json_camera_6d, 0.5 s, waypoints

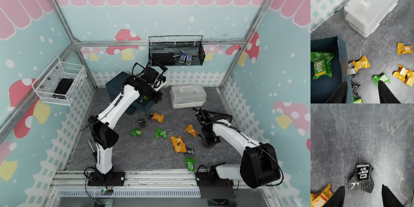R 349 218 815, 40 51 76, 21 76 -62, 58. L 12 -37 791, 38 22 90, 73 53 -44, 48. Camera 859, 0 -63 -78
{"right": {"position": [0.349, 0.218, 0.815], "rotation": [0.893, -0.405, -0.198, 0.206, 0.757, -0.620], "gripper": 0.058}, "left": {"position": [0.012, -0.037, 0.791], "rotation": [0.570, -0.821, -0.044, 0.729, 0.529, -0.435], "gripper": 0.048}}

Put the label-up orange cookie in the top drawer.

{"right": {"position": [0.359, 0.242, 0.849], "rotation": [0.896, -0.400, -0.194, 0.205, 0.759, -0.618], "gripper": 0.058}, "left": {"position": [0.012, -0.037, 0.794], "rotation": [0.568, -0.821, -0.052, 0.728, 0.531, -0.434], "gripper": 0.048}}
